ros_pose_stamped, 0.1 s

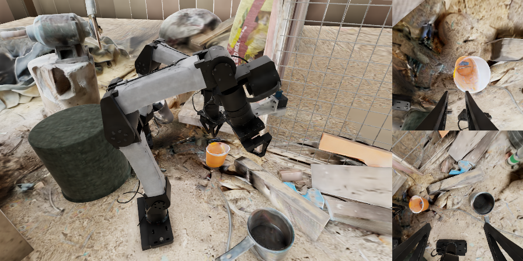R 274 -269 309, 44 3 -90, 2 -100 -2, 95. L 267 10 136, 4 -4 -100, 39 -92 5, 31. Camera 1 -685 695, 22 77 -59, 96 -28 0
right_pose: {position: {x: 0.2745, y: -0.2693, z: 0.3088}, orientation: {x: -0.974, y: -0.006, z: -0.226, w: 0.012}}
right_gripper: {position: 0.0946}
left_pose: {position: {x: 0.2669, y: 0.0100, z: 0.1357}, orientation: {x: 0.980, y: 0.199, z: 0.013, w: 0.023}}
left_gripper: {position: 0.0307}

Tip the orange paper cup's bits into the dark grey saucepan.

left_pose: {position: {x: 0.2644, y: 0.0128, z: 0.1350}, orientation: {x: 0.979, y: 0.201, z: 0.007, w: 0.016}}
left_gripper: {position: 0.0302}
